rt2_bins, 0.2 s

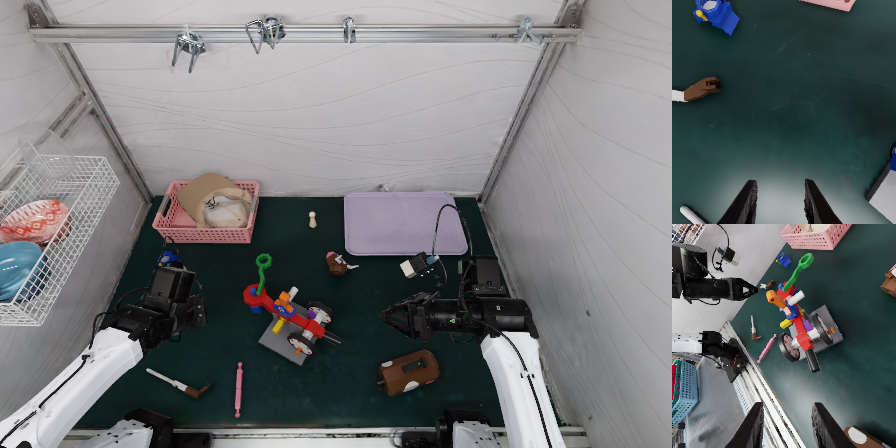R 191 -169 259, 27 84 -48, 60 -53 -59, 36. L 265 274 132, 56 10 -82, 22 -97 3, 32. Camera -125 -61 900, 65 -1 -76, -1 -100 0

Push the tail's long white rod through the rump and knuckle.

0 126 116 132 128 115 124 151 114 147 122 119 150 161 164
